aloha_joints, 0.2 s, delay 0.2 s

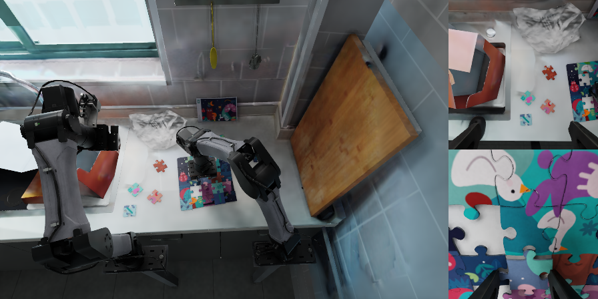R joints 42 122 90 -58 0 36, 289 20 17, -2 -1 -100, 11 -99 1, 52. L joints 13 76 99 -84 6 12, 272 301 313, 49 2 -87, 1 -100 -2, 92. Camera -163 -34 919, 54 -3 -84, -4 -100 1
[0.232, 1.322, 1.726, -1.464, 0.107, 0.209, 1.00, 0.737, 2.128, 1.570, -1.020, 0.006, 0.628, 0.56]

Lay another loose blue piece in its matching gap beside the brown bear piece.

[0.232, 1.322, 1.726, -1.464, 0.107, 0.209, 1.00, 0.737, 2.106, 1.603, -1.072, 0.007, 0.620, 0.51]
